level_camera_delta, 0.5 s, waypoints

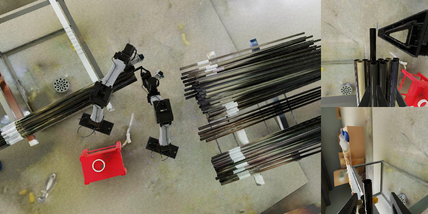R 104 1650 426, -34 45 83, 20 89 -40, 51. L 14 1563 420, 22 97 2, 48 -9 -87, 10. Camera 1647, 13 98 11, 99 -14 0

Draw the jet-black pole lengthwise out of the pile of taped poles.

R497497505503500500499 L499503499499500501499
